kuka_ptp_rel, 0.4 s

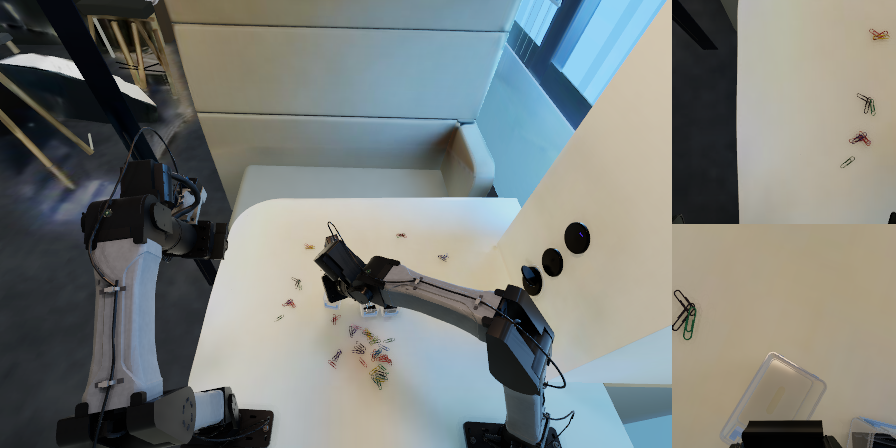R joints 57 116 92 -36 17 27, 318 82 117, 50 24 -83, 42 -91 -1, 33. L joints 13 77 98 -84 6 10, 276 357 316, 47 0 -88, 2 -100 1, 92. Camera -87 72 846, 63 2 -78, 5 -100 1

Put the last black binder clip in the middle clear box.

R: PTP_REL {A1 -1.04, A2 -8.26, A3 -11.88, A4 3.94, A5 2.91, A6 3.22}
R: GRIP(28.5)
L: GRIP(92.2)
